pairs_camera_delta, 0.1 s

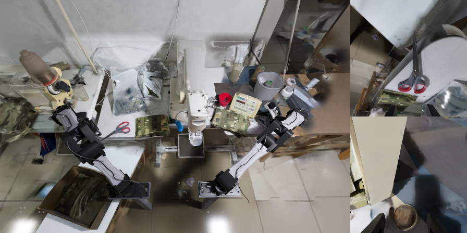R 533 -3 1123, -54 -25 81, 76 -56 34, 51. L -427 86 1005, 33 33 88, -57 -68 46, 35. Camera 985, -3 -54 -84

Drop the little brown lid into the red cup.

R: position x=+1 y=+3 z=+4 rotation rx=-0.2 ry=+0.0 rz=+0.0 grip=+1 | L: position x=+0 y=+0 z=+0 rotation rx=+0.0 ry=+0.1 rz=+0.0 grip=+1
